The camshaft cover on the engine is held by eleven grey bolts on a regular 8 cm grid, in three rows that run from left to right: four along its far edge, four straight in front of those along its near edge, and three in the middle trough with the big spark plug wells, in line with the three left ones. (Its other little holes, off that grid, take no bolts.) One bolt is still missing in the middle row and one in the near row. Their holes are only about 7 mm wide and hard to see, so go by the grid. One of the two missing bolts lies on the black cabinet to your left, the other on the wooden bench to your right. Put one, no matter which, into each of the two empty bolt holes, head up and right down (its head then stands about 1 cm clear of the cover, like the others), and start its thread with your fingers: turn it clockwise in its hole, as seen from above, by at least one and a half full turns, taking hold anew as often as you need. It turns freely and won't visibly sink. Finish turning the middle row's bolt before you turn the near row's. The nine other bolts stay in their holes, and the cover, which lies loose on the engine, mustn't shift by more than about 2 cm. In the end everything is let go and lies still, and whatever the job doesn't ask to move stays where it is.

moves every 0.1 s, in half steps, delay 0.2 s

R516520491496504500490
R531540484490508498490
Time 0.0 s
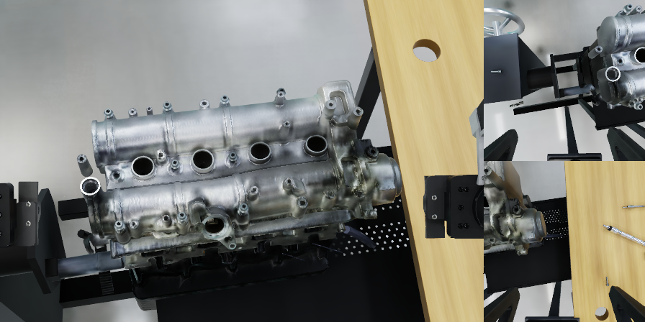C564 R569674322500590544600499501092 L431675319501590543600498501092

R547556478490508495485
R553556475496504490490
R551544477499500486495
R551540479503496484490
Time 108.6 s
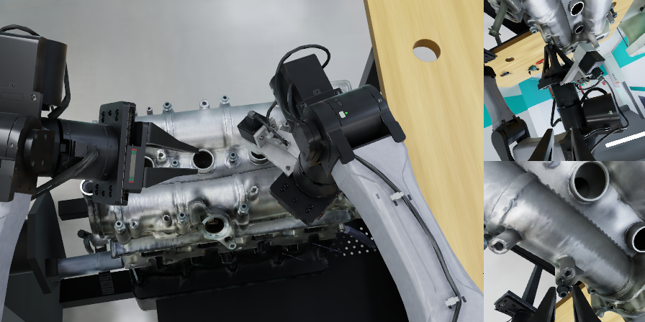C564 R524695331496599511565494576016 L490655326584552517507460591019

hold
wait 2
R498502500500518502500
R498506500498534504500
R500506500496574510500
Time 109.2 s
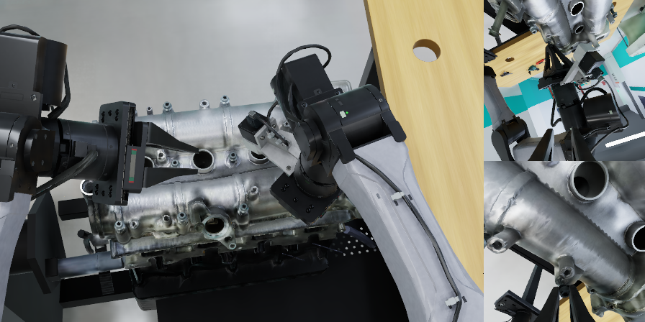C564 R524695331496599510566495575012 L490655326584552517507460591019

R502506498495606512500
R500506498493632516500
R500506498493644518500
R502504500493652518500
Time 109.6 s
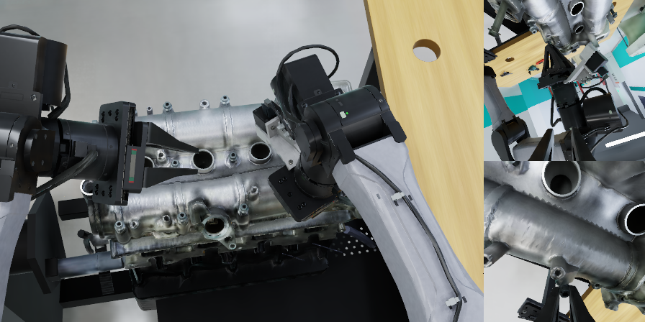C564 R524696330496599510586498552012 L490655326584552517507460591019

R500504500491654518500
R500504500491656518500
R500504500491656518500
R500504500493658518500
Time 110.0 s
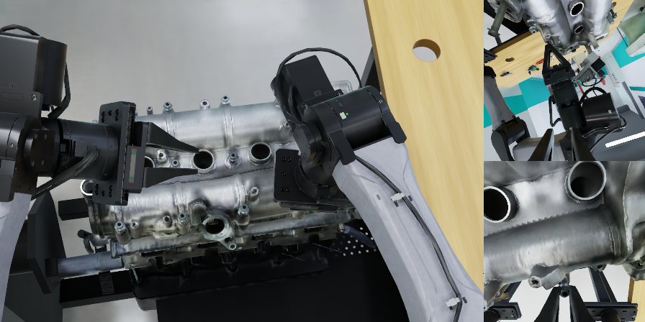C564 R524696330496599510599505486012 L490655326584552517507460591019

R500504502491656518500
R500506502491656518500
R500506502491656518500
R498504502493632516500
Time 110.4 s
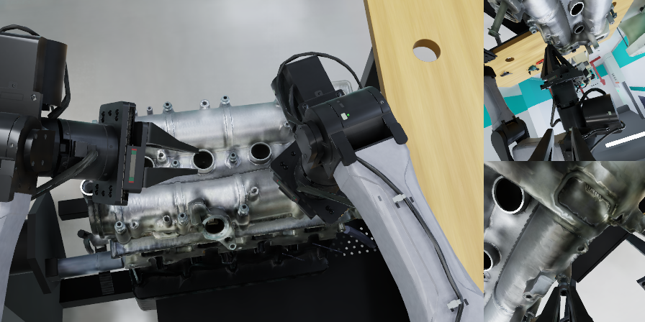C564 R523695331495599510571511430010 L490655326584552517507460591019

R498500502493606512500
R498500502494570508500
R498500504498544504500
R498500504498524502500
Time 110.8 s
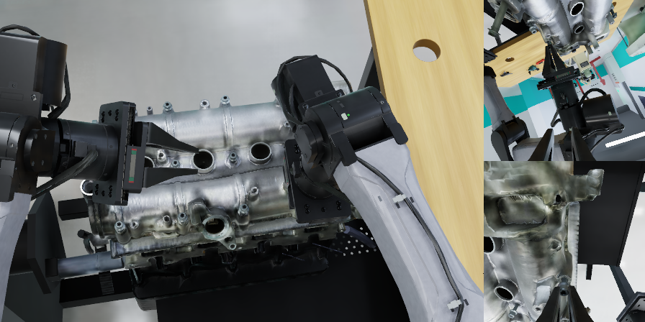C564 R523695331495599510514511402009 L490655326584552517507460591019

R500500504498514502500
R500500504498510500500
R498500504500508500500
R498500504500506500500
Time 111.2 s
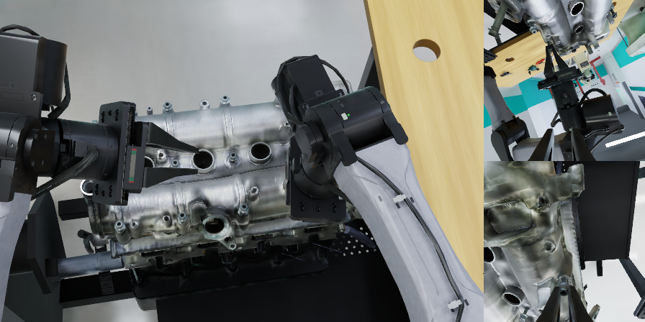C564 R523695331495599511499511401009 L490655326584552517507460591019

R500502504
hold
hold
hold
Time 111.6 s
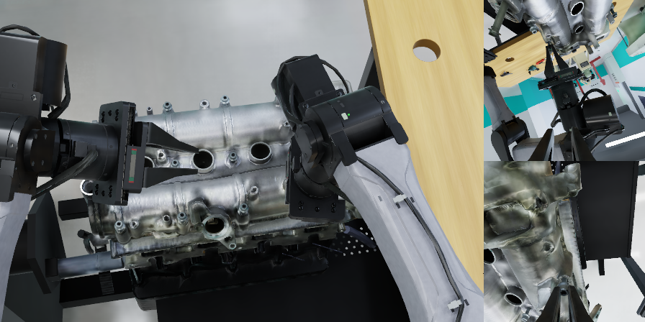C564 R523695331494599511496510401009 L490655326584552517507460591019

hold
hold
R500502502500500500510
R500502502500500500510
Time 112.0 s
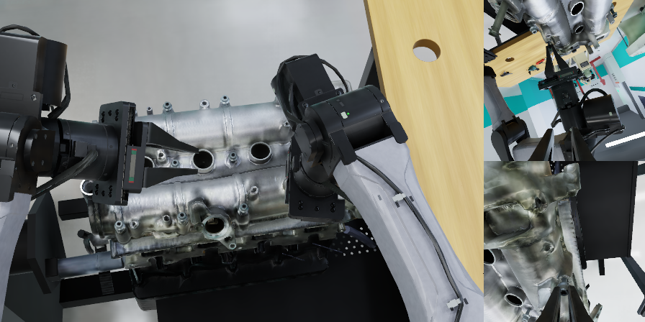C564 R523695331495599510495510401009 L490655326584552517507460591019

R500502500500500500507
hold
R502496502
R502496502
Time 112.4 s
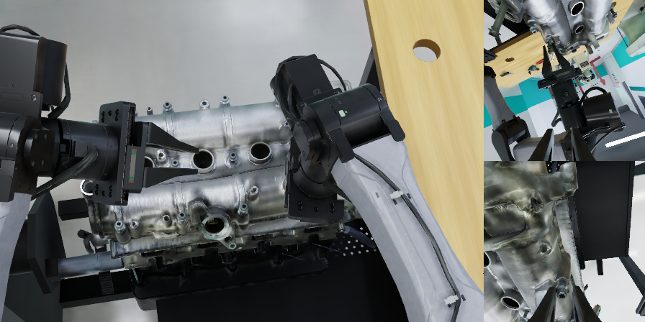C564 R523696331495600508495508400019 L490655326584552517507460591019

R502482502508500502500
R502468502512500503500
R502468502516458497500
R502468502518414491500
R502470502519378487500
R504470500519360483500
R504470498519350481500
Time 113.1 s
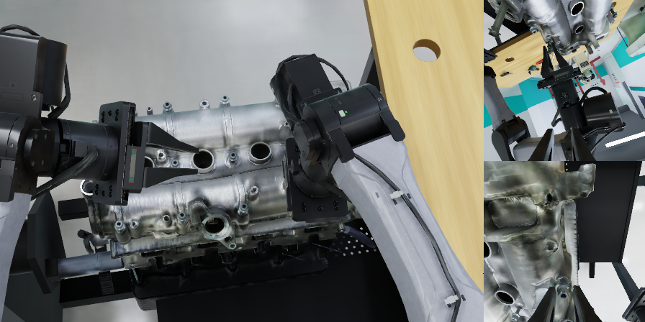C564 R523696331495599509515510402019 L490655326584552517507460591019

R502470500521346483500
R500470502521342483500
R500470502521342483500
R498470502521340483500
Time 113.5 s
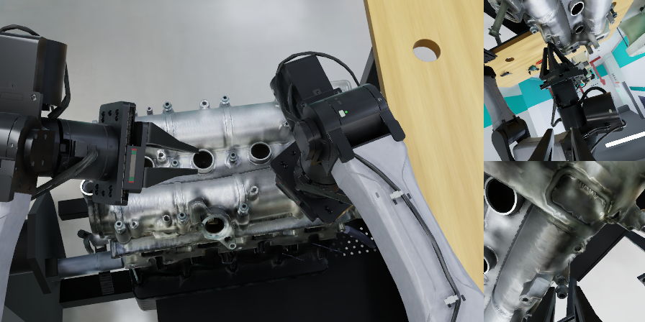C564 R523696330496600508575509434019 L490655326584552517507460591019

R498470502521342483500
R500470500519342483500
R502470496519340481500
R502476496513374485500
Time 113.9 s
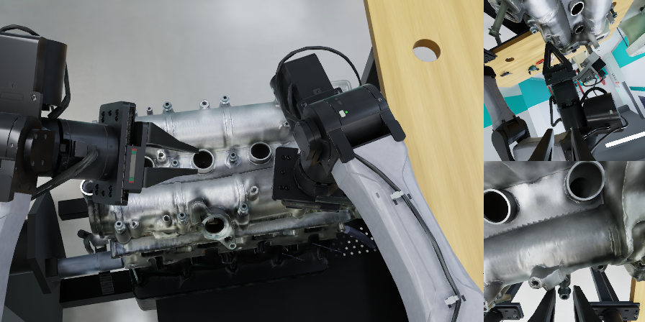C564 R523696331496599510600504502019 L490655326584552517507460591019

R500484496509410490500
R502488496506438494500
R502490496504458496500
R502494496504460496500
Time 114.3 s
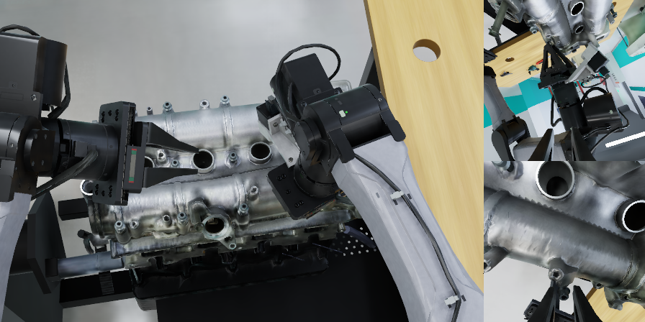C564 R523696331496599510583498556019 L490655326584552517507460591019

R500500496502458494500
R502500496500466496500
R502500496500476498500
R502500496500486498500
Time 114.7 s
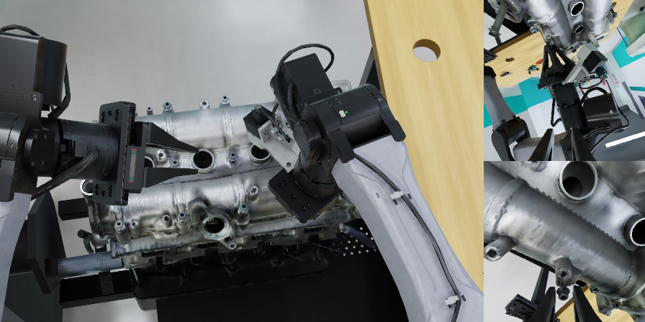C564 R524696331496599510573496568019 L490655326584552517507460591019

R500500494500490498500
R500500494500494500500
R502500496
R502500496
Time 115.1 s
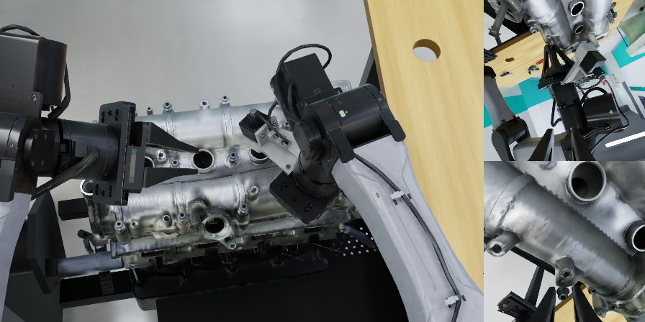C564 R524696331496599510567495574019 L490655326584552517507460591019

R500500494
R500498494
R500496496
R500492498
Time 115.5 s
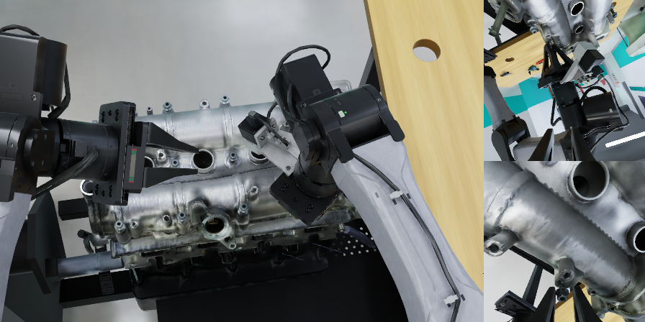C564 R524696331497599510566495575019 L490655326584552517507460591019

R498492498
R498492498
R498494498
R500494498
R500494498
R498494498
R498496498
hold
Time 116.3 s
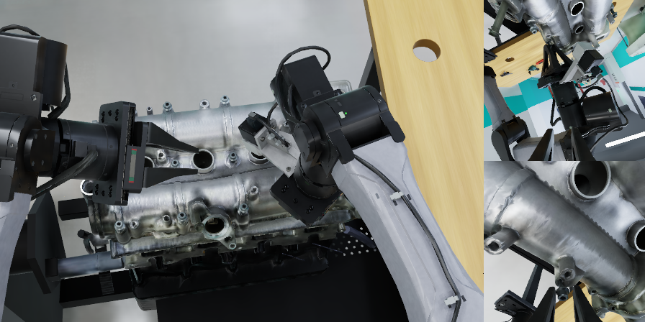C564 R524696330497599510566495575019 L490655326584552517507460591019

hold
hold
R500500500500500500489
R500498500500500500489
R500498500500500500494
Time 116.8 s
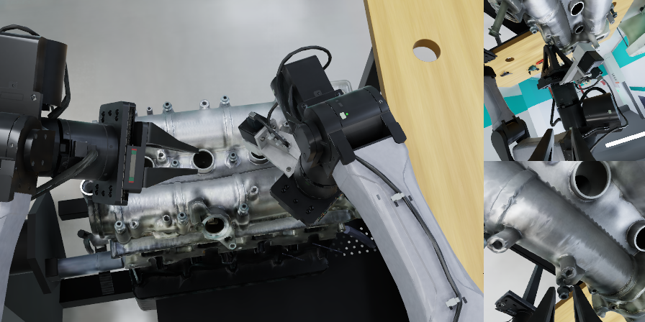C564 R524696330496599510566495575017 L490655326584552517507460591019

hold
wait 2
R500502500498516502504
R500506500498534504500
R500506502496572508500
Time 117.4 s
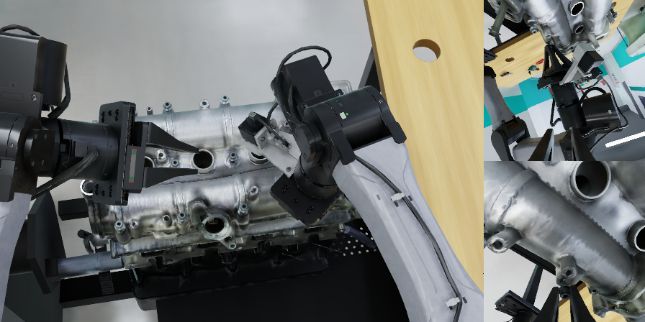C564 R524696330496599510566495575012 L490655326584552517507460591019

R500506500495606512500
R500506500493630514500
R500506500493642516500
R500506502491648516500
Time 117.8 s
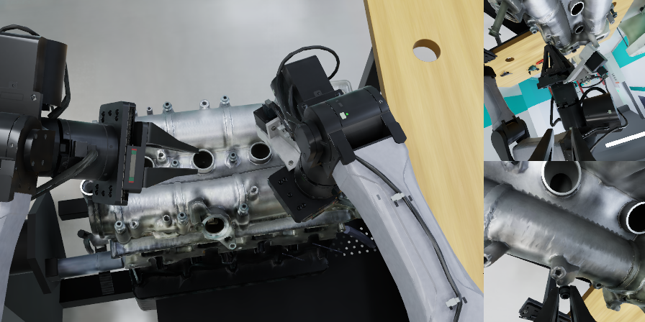C564 R524696330496599510586498551012 L490655326584552517507460591019

R502506502491652516500
R502506502491654516500
R500506502491654516500
R500506502491654516500
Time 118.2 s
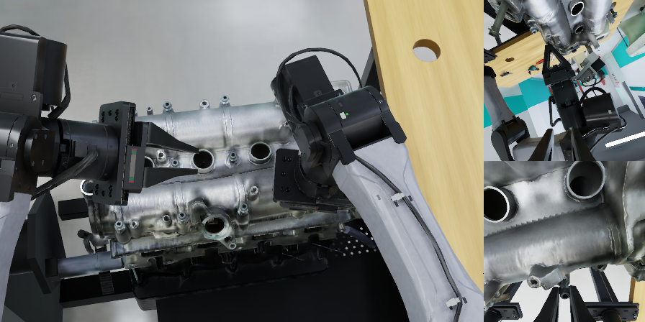C564 R523696330496599510599506485012 L490655326584552517507460591019

R500506502491654516500
R500506502491656516500
R500506502491656518500
R500502504493632514500
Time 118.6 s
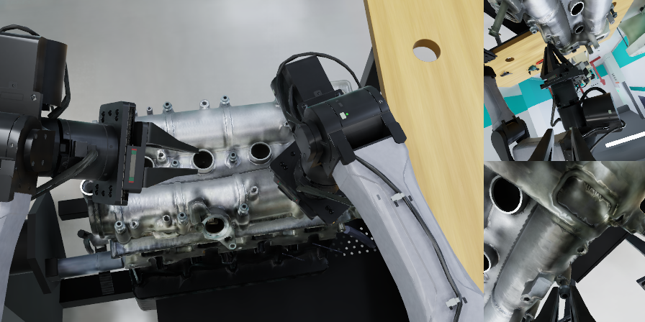C564 R523696331495599510564510424012 L490655326584552517507460591019

R502498504495606512500
R500498504496570506514
R500498504498542504508
R500500504500524502500
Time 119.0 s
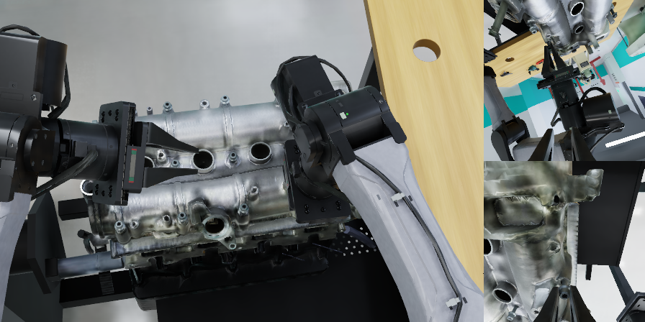C564 R523696331495599510510510401014 L490655326584552517507460591019

R502500508502514500500
R502500506502508498500
R502502506502506498500
R502500506
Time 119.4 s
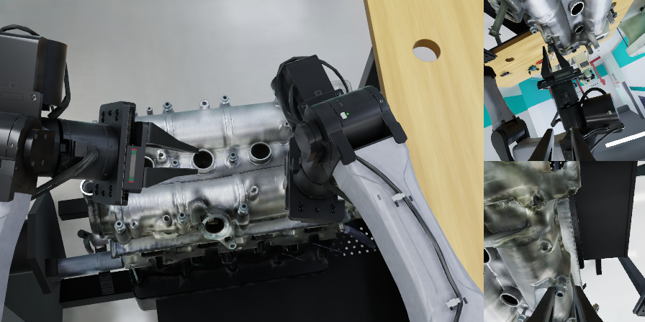C564 R523695331494599509498509400020 L490655326584552517507460591019

R504486506506504500500
R504470506512502501500
R504472506516458495500
R504474506517414489500
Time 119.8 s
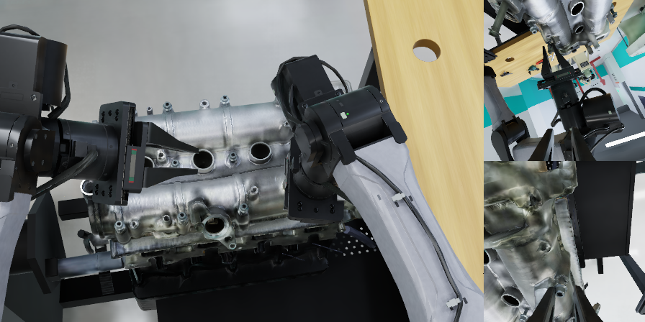C564 R523695331493599509495509401020 L490655326584552517507460591019

R504484504515378481500
R504494504515358475500
R504498502513350473500
R506500500513344471500
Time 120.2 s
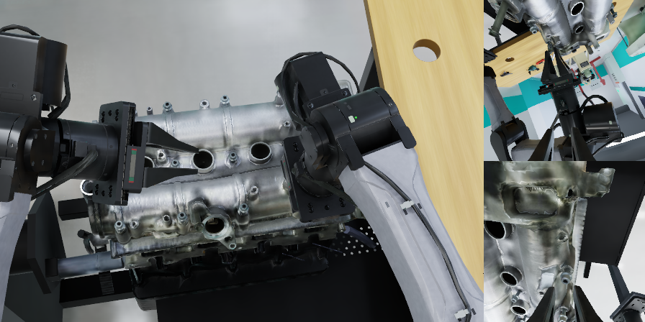C564 R522692331492599514529516406020 L490655326584552517507460591019

R506500500513342469500
R506500500513340469500
R506500500513340469500
R508500500513340469500
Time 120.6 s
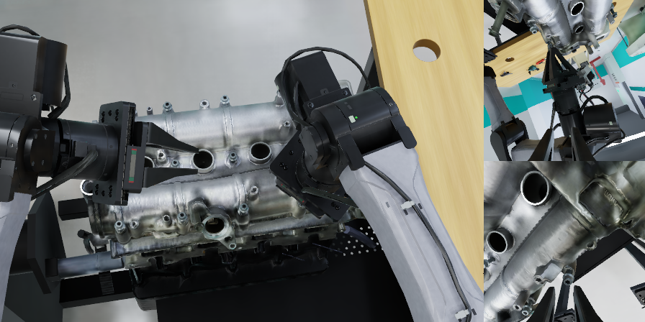C564 R522692331492599514585514449020 L490655326584552517507460591019

R506500500513340469500
R506500500513340469500
R506508498507374476500
R506514498501408480500
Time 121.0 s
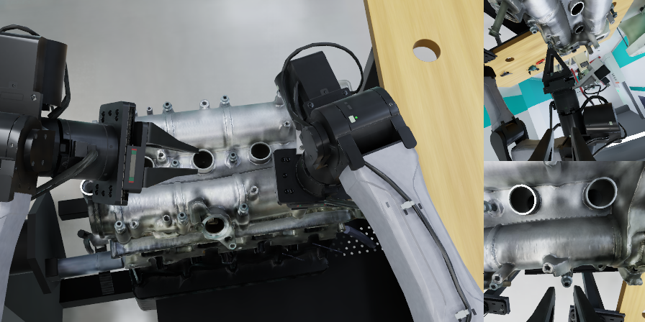C564 R523692331492599514598505520020 L490655326584552517507460591019

R506520496497434484500
R506520496495456488500
R506526496493458488500
R506530496491456486500
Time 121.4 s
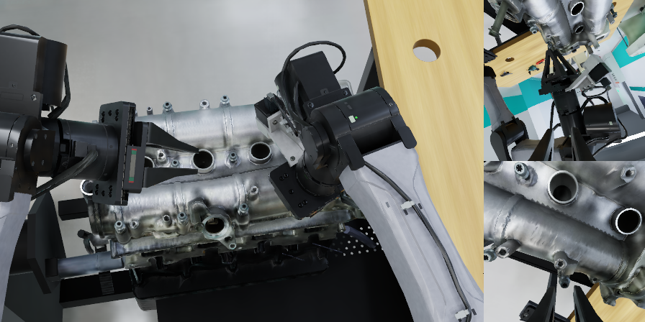C564 R523692331493599515581497559020 L490655326584552517507460591019

R504530496491464488500
R504530494489474489500
R504530496490482491500
R504530496490488491500
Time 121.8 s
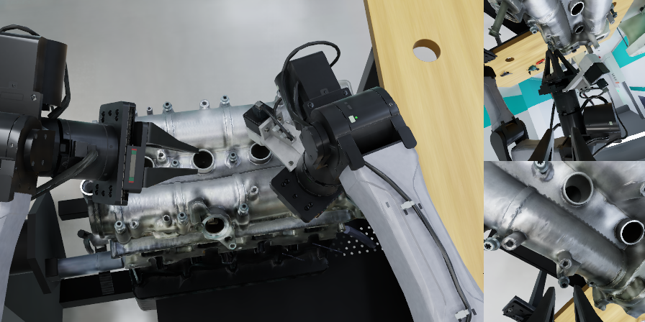C564 R523692331493599515570495571020 L490655326584552517507460591019

R504530496490490493500
R504530496490492493500
R504528496490494493500
R504520496492496494500
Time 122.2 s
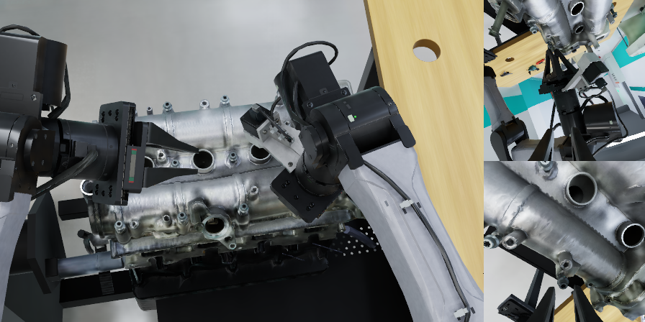C564 R523693331494599514567494574020 L490655326584552517507460591019

R504510496
R502502496
R502500496
R500498496
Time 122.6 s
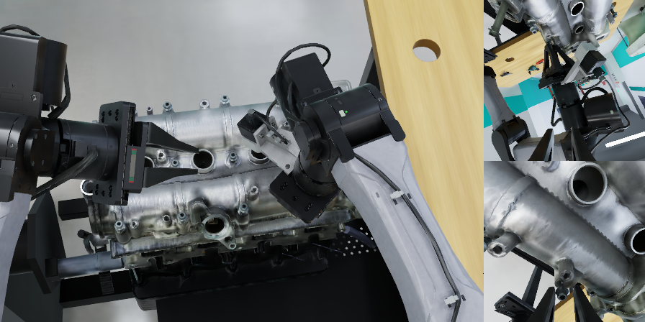C564 R524696331496599511565495575020 L490655326584552517507460591019

R500498496
R500498496
hold
hold
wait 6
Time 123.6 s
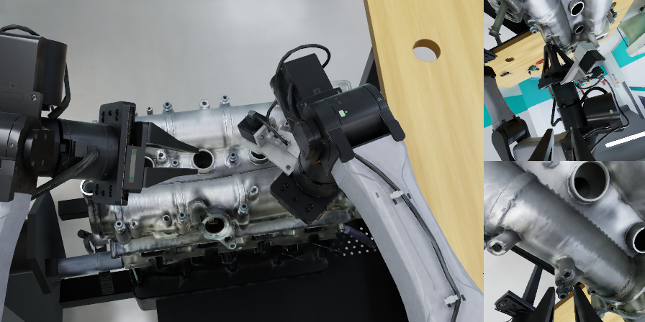C564 R524696331496599510565495576020 L490655326584552517507460591019

R500498500502500502488
R500498500502500502488
R498498500500500502493
hold
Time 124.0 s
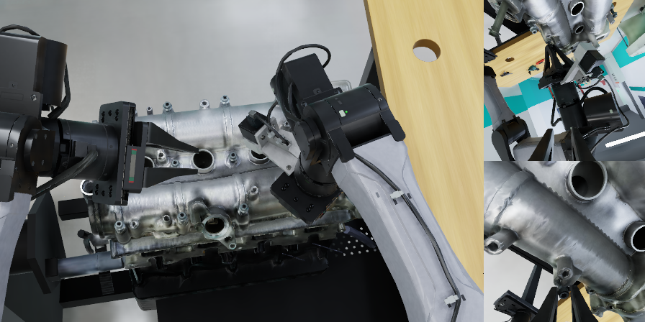C564 R524696331497599510566494575013 L490655326584552517507460591019

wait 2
R498502502500516504505
R498506502500532506500
R498506500498572510500
R498506500497606514500
